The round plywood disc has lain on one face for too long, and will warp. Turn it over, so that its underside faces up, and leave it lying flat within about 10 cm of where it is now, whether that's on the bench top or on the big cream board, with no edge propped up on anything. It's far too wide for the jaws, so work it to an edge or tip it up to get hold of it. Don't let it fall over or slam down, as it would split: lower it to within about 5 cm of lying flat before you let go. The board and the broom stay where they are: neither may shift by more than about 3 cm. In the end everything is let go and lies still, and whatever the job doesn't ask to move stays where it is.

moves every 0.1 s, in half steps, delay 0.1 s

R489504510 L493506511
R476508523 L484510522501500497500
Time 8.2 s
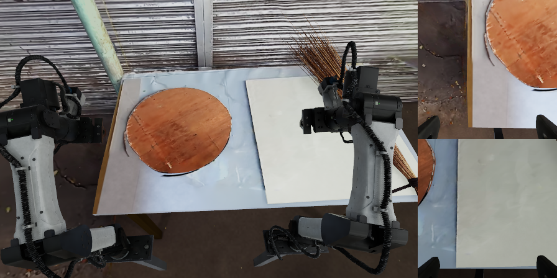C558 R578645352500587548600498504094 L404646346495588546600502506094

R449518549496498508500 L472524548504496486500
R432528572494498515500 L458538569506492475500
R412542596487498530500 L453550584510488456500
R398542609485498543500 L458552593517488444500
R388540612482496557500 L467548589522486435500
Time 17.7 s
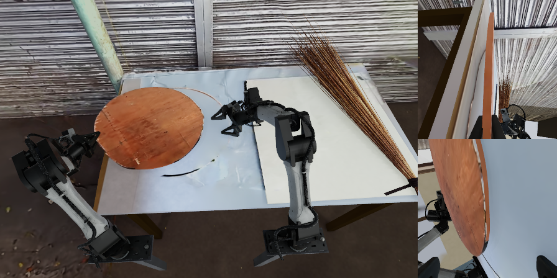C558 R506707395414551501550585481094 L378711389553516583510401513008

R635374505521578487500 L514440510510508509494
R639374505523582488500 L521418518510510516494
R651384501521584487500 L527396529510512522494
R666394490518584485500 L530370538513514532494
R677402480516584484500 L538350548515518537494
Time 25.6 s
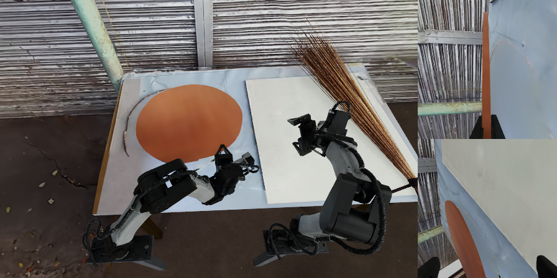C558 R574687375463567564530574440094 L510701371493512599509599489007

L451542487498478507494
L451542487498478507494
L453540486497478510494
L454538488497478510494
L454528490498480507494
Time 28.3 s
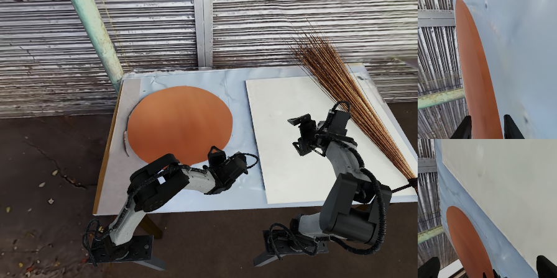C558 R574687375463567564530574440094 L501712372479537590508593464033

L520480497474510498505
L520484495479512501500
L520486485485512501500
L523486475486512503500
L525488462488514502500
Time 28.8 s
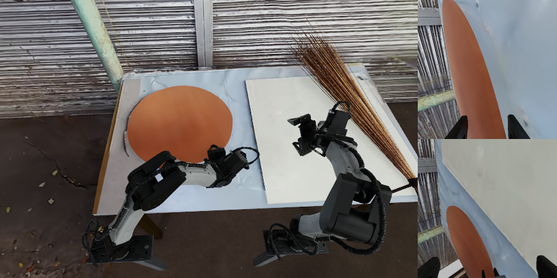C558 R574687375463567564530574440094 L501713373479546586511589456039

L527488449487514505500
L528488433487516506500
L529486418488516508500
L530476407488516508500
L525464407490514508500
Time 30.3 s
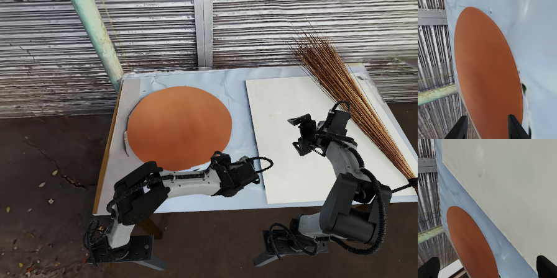C558 R574687375463567564530574440094 L504698357480549585513587452040

L513468476496512508500
L514468478496512506500
L512470481498510505500
L509480489498508505500
L504494494498504505500
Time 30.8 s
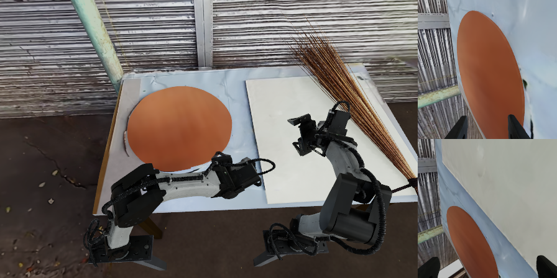C558 R574687375463567564530574440094 L505694355482549585510587452040

L499506498498502505500
L500508500
L502508499
L502508499
L502508499
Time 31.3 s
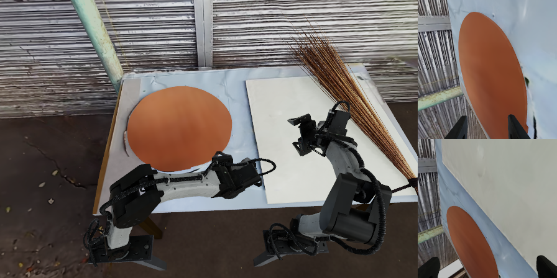C558 R574687375463567564530574440094 L506693354482549585507587451040

L502506499
L502506499
L502506499
L502506499
L502506499
L502506499
L502506499
L502506499
L502506499
L501506502
L501506502
L503506501
L503506501
L501504502
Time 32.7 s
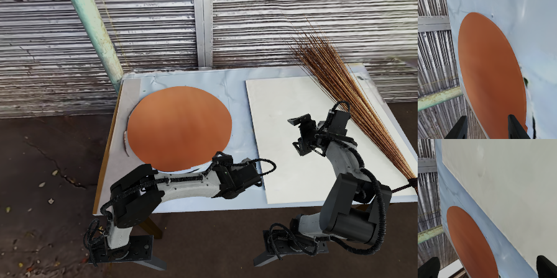C558 R574687375463567564530574440094 L506693354482549585507587451040

done
